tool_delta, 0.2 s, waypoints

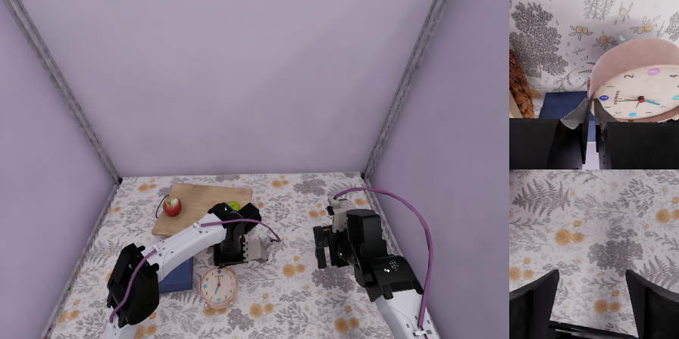R 199 650 341, -15 68 71, 98 0 20, 76. L -117 786 358, -2 100 -2, 7 -2 -100, 5. Camera 885, -1 71 71, 100 1 0

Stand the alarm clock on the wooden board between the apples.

R500500500500500500500 L501499499500500500495
